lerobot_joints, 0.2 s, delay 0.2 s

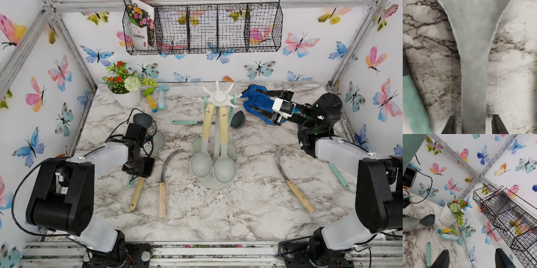R joints 4 92 49 58 -64 -26, 375 -122 308, 35 93 12, 69 -34 64, 44. L joints -11 92 47 -34 1 2, 288 255 20, 19 -4 -98, -22 -97 0, 30. Camera -106 31 835, 56 1 -83, 0 -100 -2
{"right_j1.pos": 4.0, "right_j2.pos": 92.1, "right_j3.pos": 49.0, "right_j4.pos": 57.8, "right_j5.pos": -64.0, "right_j6.pos": -26.5, "right_grip.pos": 47, "left_j1.pos": -10.6, "left_j2.pos": 92.0, "left_j3.pos": 47.4, "left_j4.pos": -33.7, "left_j5.pos": 0.9, "left_j6.pos": 2.4, "left_grip.pos": 32}

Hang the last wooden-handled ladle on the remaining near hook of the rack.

{"right_j1.pos": 4.0, "right_j2.pos": 92.1, "right_j3.pos": 49.0, "right_j4.pos": 57.8, "right_j5.pos": -63.9, "right_j6.pos": -26.5, "right_grip.pos": 49, "left_j1.pos": -11.1, "left_j2.pos": 93.2, "left_j3.pos": 48.7, "left_j4.pos": -34.0, "left_j5.pos": 0.8, "left_j6.pos": 1.9, "left_grip.pos": 0}
